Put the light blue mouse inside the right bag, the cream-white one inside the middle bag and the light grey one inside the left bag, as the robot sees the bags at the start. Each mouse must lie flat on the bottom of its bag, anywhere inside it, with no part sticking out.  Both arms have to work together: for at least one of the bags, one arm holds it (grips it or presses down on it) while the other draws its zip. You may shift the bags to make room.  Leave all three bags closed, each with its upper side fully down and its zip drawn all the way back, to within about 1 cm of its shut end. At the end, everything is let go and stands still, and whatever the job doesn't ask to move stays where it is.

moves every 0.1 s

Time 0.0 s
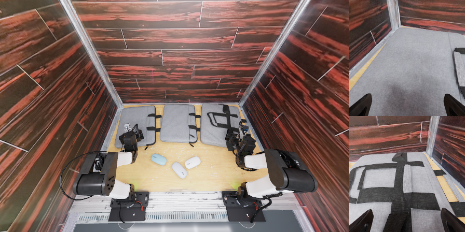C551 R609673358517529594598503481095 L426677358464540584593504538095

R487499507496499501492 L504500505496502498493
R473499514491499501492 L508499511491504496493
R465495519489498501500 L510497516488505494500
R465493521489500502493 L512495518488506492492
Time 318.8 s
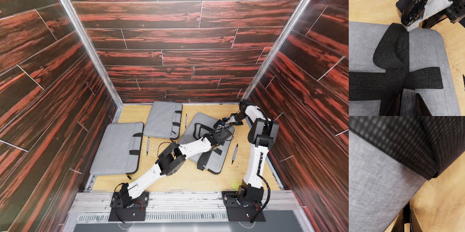C551 R619697388490598515490483598010 L582682353544564563586491449019

R513496494498511508491 L500509502
R513496495498513510491 L498509504
R513496498500513511491 L496509506498497499490
R512496502502513512491 L494509509498496499490
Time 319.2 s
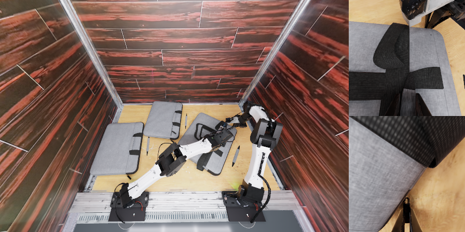C551 R625697382487599509502492600009 L584682351547565561583492445019

R512497504503512512491 L492509511498495499490
R512497505505512512492 L491509513499494499490
R509497503505512512492 L491509513499494499490
R507497501506513512492 L491509513499494499490
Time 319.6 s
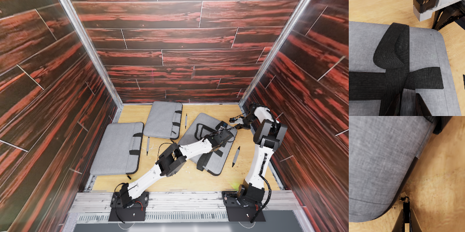C551 R630697377482598506514497599008 L584682350547565560583492444019

R503498499507514512492 L491509513499494499490
R502497497508515511492 L491509513499494499490
R498497496508514509492 L491509513499494499490
R494497498509514508492 L491509513499494499490
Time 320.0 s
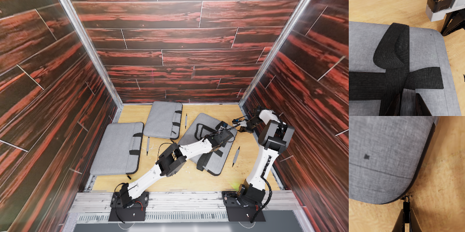C551 R633697371479598506526499596008 L584682350547565560583492444019

R491497498509514510492 L491509513499494499490
R489498498509514512492 L491509513499494499490
R485497499509513513492 L491509513499494499490
R482497500510513514492 L491509513499494499490
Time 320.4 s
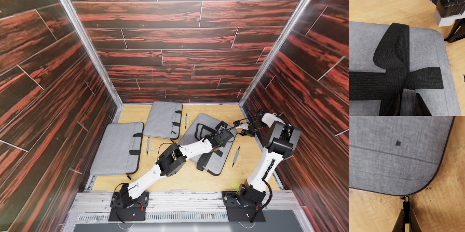C551 R632697363478597509539501592008 L584682350547565560583492444019

R479497502512515518492 L491509513499494499490
R476497504513517521492 L491509514499494499490
R473497505515516521492 L491509513499494499490
R471497505516515520492 L491509513499494498490
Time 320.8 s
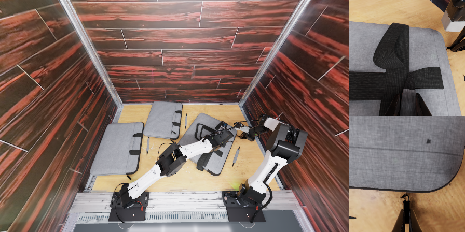C551 R628697356470594515552503585008 L584682350547565560583492444019

R469497502517512520492 L491509513499494499490
R471497500518509519492 L491509513499494499490
R471497499518506519492 L491508513499494498490
R472497498518505519492 L491509513499494499490
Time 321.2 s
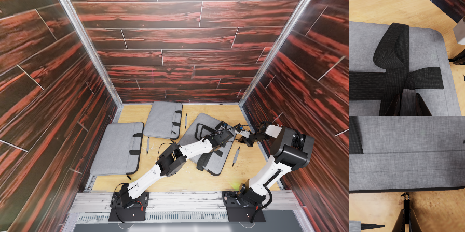C551 R622696349462589525559503581008 L584682350547565560583492444019

R473497497517503518492 L491509513499494499490
R473497495517502518492 L491509513499494498490
R473497493517501517492 L491509513499494499490
R472497491516500516492 L491509513498494499490
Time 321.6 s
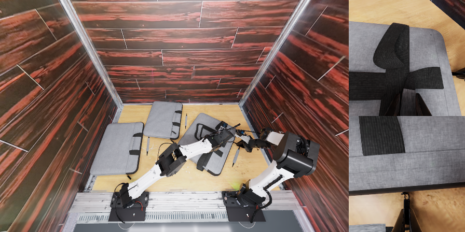C551 R616696342455583533562503579008 L584682350547565560583492444019

R472497490515499515492 L491508513499494498490
R472497489514498514492 L491509513499494499490
R472497487513498512492 L491509513499494499490
R471497485512498511492 L491509513499494498490
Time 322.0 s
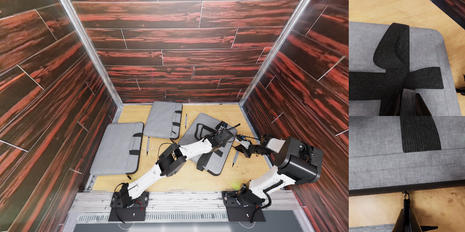C551 R611696334451579537563502578008 L584682350547565560583492444019

R471497484511498510492 L491509513499494498490
R472498484511498509492 L491509513499494499490
R472498483510499508492 L491509513499494499490
R472498482509500507492 L491509513499494498490
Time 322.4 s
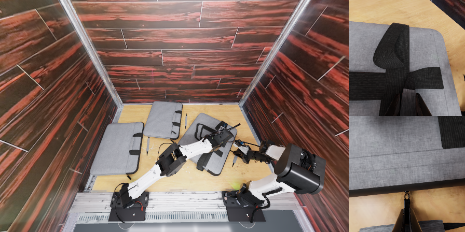C551 R605696326450577540564502577008 L584682350547565560583492444019

R472498482507501506492 L491509513499494498490
R473498482506503505492 L491509513499494499490
R474498482505503504492 L491509513498494499490
R474498482504504503492 L491509513499494498490
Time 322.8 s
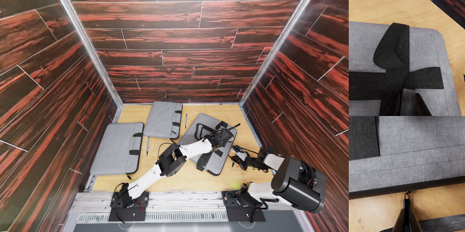C551 R599696316452577542567501574008 L584682350547565560583492444019

R476498482502503500492 L491509513499494498490
R477499482499502498492 L491509513499494498490
R477499481496500495492 L492509513499494498490
R479499481493500494492 L492509513499494498490
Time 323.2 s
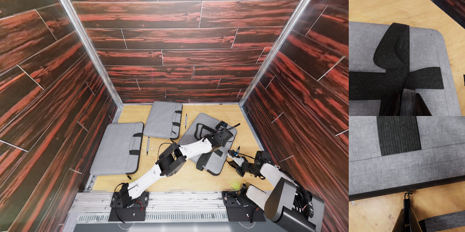C551 R592696308459582539568499573008 L584682351546565560583492445019

R485499489494501497492 L492509512499494498490
R488500491494501496492 L492509511498494498490
R490500494495502496492 L493509511498494498490
R491500493495502495492 L493509511498494498490
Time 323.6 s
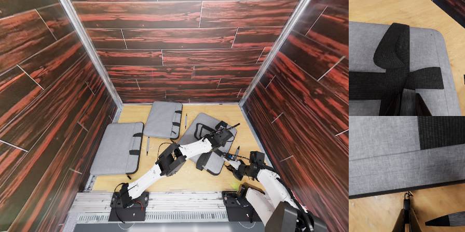C551 R588696301465588531566500575008 L584682351546565560583492444019

R494499498497503497492 L493509511498494498490
R495499501497503497492 L493509511498494498490
R497499503498503497492 L493509511499494498490
R497499504498502496492 L493509511498494498490
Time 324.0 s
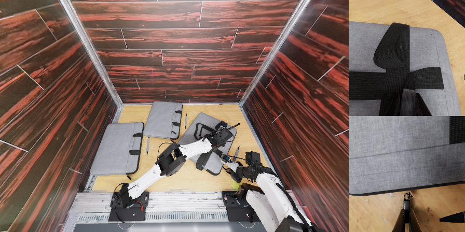C551 R585696297469592525566502575008 L584682351546565560583493444019

R498499505499502496492 L493509511498494498490
R498498506499502495492 L493509511498494498490
R498498507500502495492 L493509511498494498490
R500498509501503496492 L493509511498494498490
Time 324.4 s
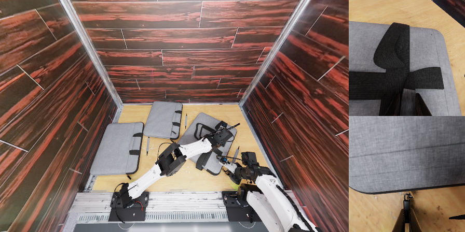C551 R584696294472594520565503576008 L584682351546565560583493444019

R501498512502504498492 L493509511498494497490
R502498514503504499492 L493509511498494497490
R502498515504503499492 L493509511498494498490
R502498515504503499492 L493508511499494498490
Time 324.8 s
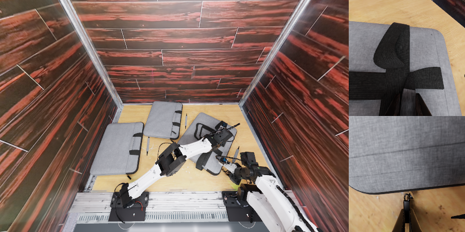C551 R584696294474595519565503576008 L584682351546565560583493444019

R502498515504503499492 L493509511498494497490
R502498514504503499492 L493509511498494498490
R502498514504502500492 L494509511498494497490
R501498512504501500492 L493509511498494498490
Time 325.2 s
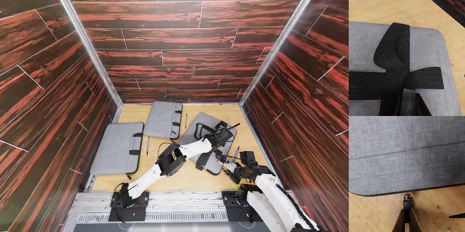C551 R584696295475595519567503574008 L584682351546565560583493444019

R501498509504500500492 L493509511498494498490
R500498508504500501492 L493508511498494497490
R500498507504499501492 L494508511498494497490
R499498506504499501492 L494509510498494498490
R499498506504499501492 L493509511498494498490
R499498506504499501492 L493509511498494497490
R499498506504499501492 L494508511499494497490
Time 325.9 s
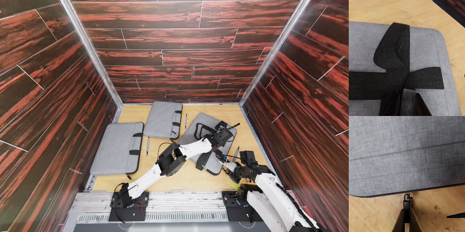C551 R585696295475595519568503574008 L584682351546565560583493444019

R499499505503499501492 L494509510498494498490
R498499504503499501492 L493509511498494498490
R498499504 L494508511499494497490
R498499503 L493508511499494497490
R498499503 L493509510498494497490
R498499503 L493509511498494498490
R498499503 L494509511499494497490
R498499503 L493509511499494497490
R498499503 L493509510498494498490
R498500503 L493509510498494498490
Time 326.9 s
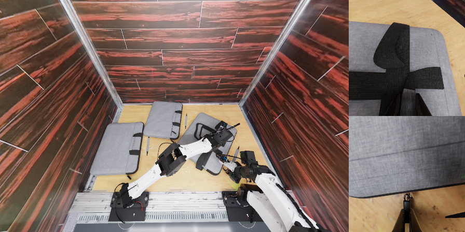C551 R585696296476595520568502573008 L584682351546565560583493444019

R499500502 L493509510498494497490
R499499502 L493509511498494497490
L494509510498494497490
R498500500 L494509510498494497490
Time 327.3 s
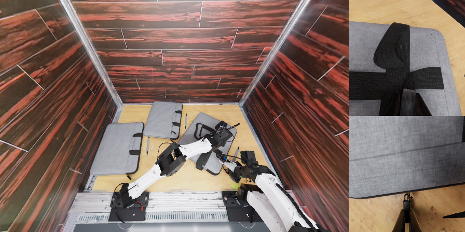C551 R585696297476595522568501573008 L584682351546565560583493444019

R498500500 L494509510498494497490
R498500499 L494509510498494497490
R498500499 L494509510498494497490
R498500499 L494509510498494497490
R498500499 L494509510498494497490
R492500492497502498492 L494509510498494497490
R486500486494505496492 L494509510498494497490
R486500480492505494492 L494509509498494497490
R494500478490508492492 L497509506498493496490
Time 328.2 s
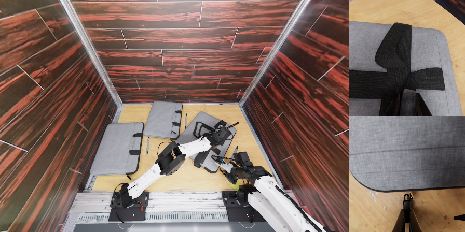C551 R579696294476595520563500577008 L582682353546565560582495444020

R501501477488510490492 L498509503497493496490
R505501477488510488492 L498509503497492495490
R507500478489511487492 L498509503497492495490
R508499478489512486492 L498509503497492495490
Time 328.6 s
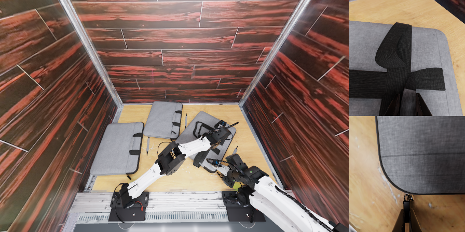C551 R573696289477596514561503579008 L582682354546565560582495443020

R508499480489514485492 L498509503497492495490
R508499481489515485492 L498509503497492495490
R507499483490517485492 L498508503497492495490
R507499485491519486492 L498509503497492495490
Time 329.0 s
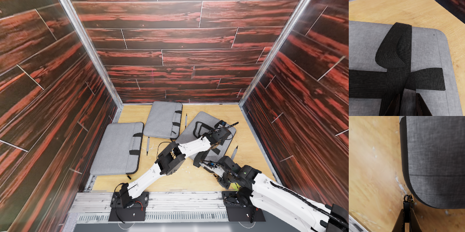C551 R567696287480597511564504577008 L582682354546565560582495444020

R506499487492520487492 L498509503497492495490
R506499487492520487492 L498509503497492495490
R505499489493521489492 L498509503497492495490
R503499490494521490492 L498509503497492495490
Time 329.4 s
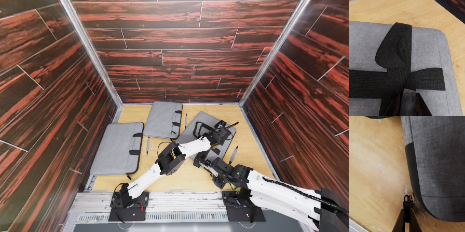C551 R563696287483598512572504569008 L582682354545565561582495444020

R503499492495521492492 L498509503497493495490
R502500493496521493492 L498508503497493495490
R503500497498521494492 L499509503497493495490
R502500499499520495492 L499509502497493495490
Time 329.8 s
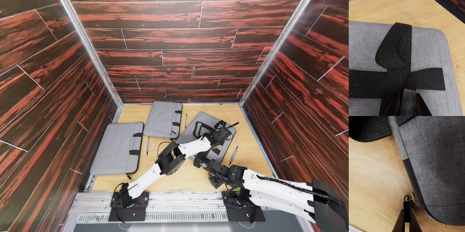C551 R559696287486598515584504554008 L582682353545565561583495444020

R500500503502519497492 L499508502497493495490
R498499506504518498492 L499509502497493495490
R496499509507516499492 L499509502497493495490
R493499513510515500492 L499509503497493495490
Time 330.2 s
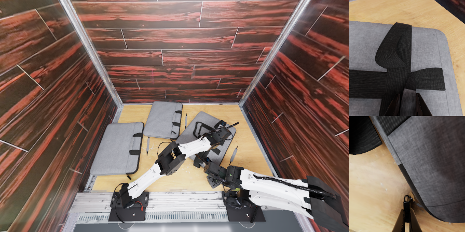C551 R557696288488598518591503542008 L582682353545565561583495444020

R495499513509511500492 L499509503497493495490
R494499514509510501492 L499509502497493495490
R495499514509508500492 L499509502497493495490
R495499514509508500492 L499508502497493495490
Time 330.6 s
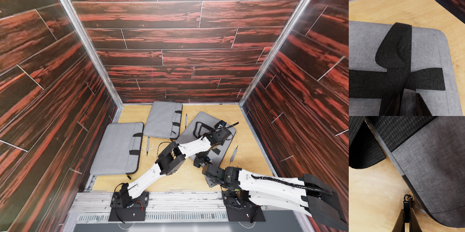C551 R555696289487596523593503537008 L582682353545565561583495444020

R496499513508507499492 L499509503497493495490
R496499512507506499492 L499509503497493495490
R496499512507505499492 L499508503497493495490
R495499512507504499492 L499509502497493495490
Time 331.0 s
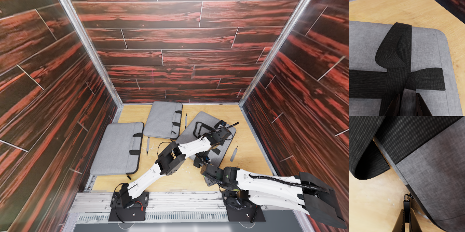C551 R553696291487595527594503535008 L582682353545565561583495444020

R496499511507504499492 L499509502497493495490
R497499510506504499492 L499509502497493495490
R500499508505503498492 L499509503497493495490
R501499506504503498492 L499508503497493495490
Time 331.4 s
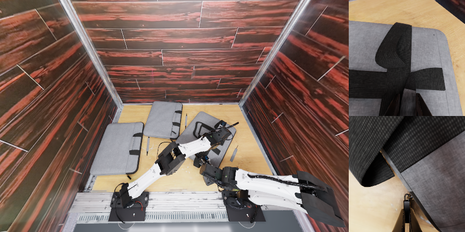C551 R552696292486595529594503535008 L582682353545565561583495444020

R502499506504503498492 L499509502497493495490
R502499506504503498492 L499509502497493495490
R502499506504503498492 L499508502497493495490
R502499506504503498492 L499509503497493495490
R502499506504503498492 L499509503497493495490
R502499506504503498492 L499509502497493495490
R502499506504503498492 L499509502497493495490
R502499506504503498492 L499509502497493495490
R502499506504503498492 L499509503497493495490
R502499506504503498492 L499509503497493495490
R501499504502502498492 L499508502497493495490
R500499503501501499492 L499509502497493495490
R500499502501501499504 L499509502497493495490
R500500501500500500500 L499509503497493495490
R500500501500500500514 L499508503497493495490
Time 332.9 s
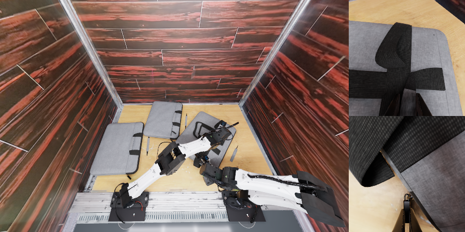C551 R551696292485595529594504535010 L582682353545565561583495444020

L499509503497493495490
R502500502 L499509502497493495522
R515501504503502492494 L499508502497493495522
R522502505504503489500 L499507502498494496519
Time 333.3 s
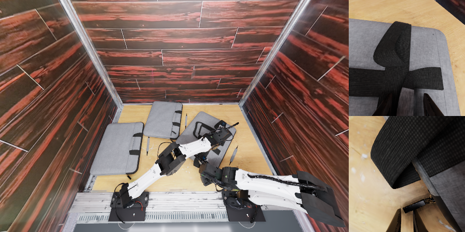C551 R546696291476594525592514537017 L583682353545565561583493445040

R523502505504503488504 L498505505498495497500
R521497505504503489506 L498494504499498498500
R518491505504503491500 L498482503500500500500
R515485505504503492500 L497468502500501500500
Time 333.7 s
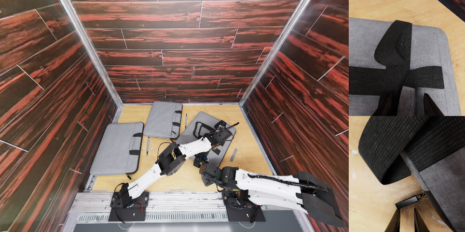C551 R548695291480595525593510536021 L581682352543567560584495445040

R513481506504502494500 L498454502501502500500
R513485505504503493500 L503449505503501496500
R516486504503503493500 L501440507504500491500
R517485504503503492500 L499430510506500487500
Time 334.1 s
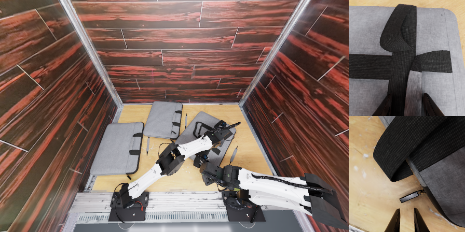C551 R548691291480594526593510536021 L577683349535576555582503443040

R516487505503503493500 L503429512507499484500
R514491505503503493500 L506430513508499483500
R515497505503503493500 L511429515509498481500
R515498505503503493500 L513429517510498480500
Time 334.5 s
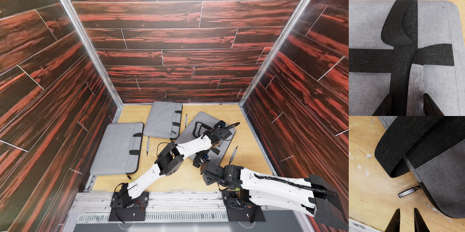C551 R548688291480595525593510536021 L574683348534578553581504442041

R514498505503503494500 L514429517510497480500
R513498505503503494500 L514429518510497480500
R510497505503502495500 L514431517510497480500
R507497504503501497500 L514432517511497481500
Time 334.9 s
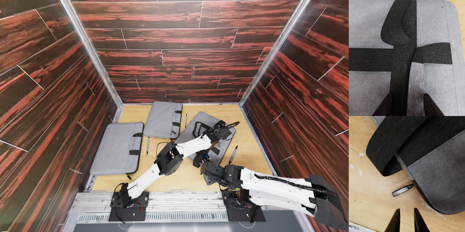C551 R550688291484595527593505536021 L574681348535578552581503442041

R505492503 L507429516511497482500
R504487502 L500433515510497483500
R504482501 L493447508508499486500
R504480500 L491465501506501490500
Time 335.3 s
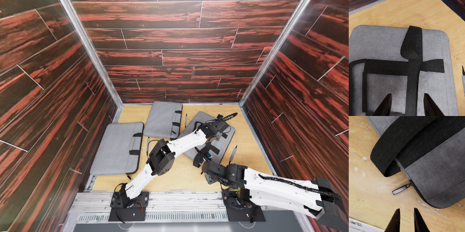C551 R551684292484594529594505535021 L569666352538572558584499445041

R507481498 L491473497505502492500
R508482497 L492472496505503492500
R508487497498500497500 L494475497505503491500
R506492498498500497500 L497477499506504490500
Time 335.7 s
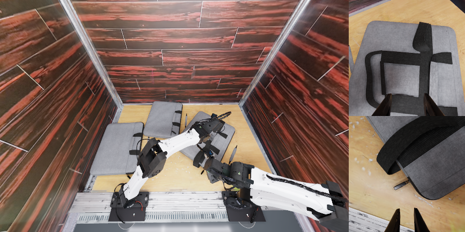C551 R552677293484594530594505535021 L558662350536573558585500447041

R505497498 L503482499506504490500
R504498498 L507487500505505491500
R502498498 L511488499505505491500
R501497499 L512488499505505491500
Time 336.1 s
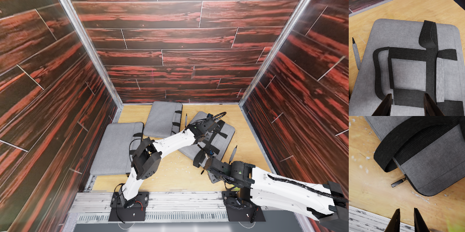C551 R554676292486595529594503534021 L552662350536573558585500448041

R500497500 L513486499505505491500
R500497500 L513484500506505491500
R500497500 L513484500506505491500
R499498500 L513485501505505491500
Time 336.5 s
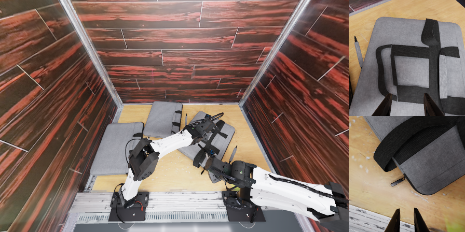C551 R554675292487595529594503534021 L549662349537573558585499447041

L517485501505505491500
L519485501505505491500
L520486500505505492500
L520486500505504492500
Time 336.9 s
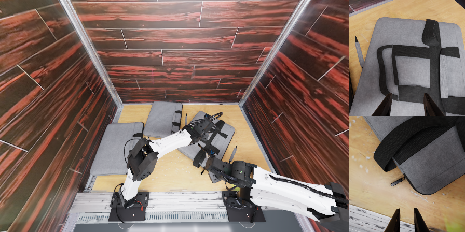C551 R554675292487595529594503534021 L549662350537572558585499447041

L520485500505504492500
L520485500505504492500
L518486500505504493500
L515488501504503494500
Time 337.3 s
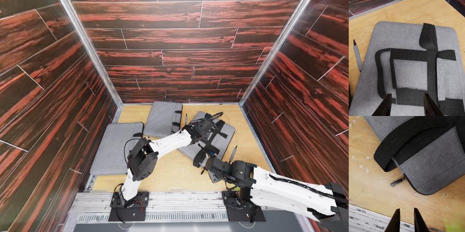C551 R554675292487595529594503535021 L551660351540570559584497446041

L511491501503502495500
L508494500502501497500
L505497499
L503499499
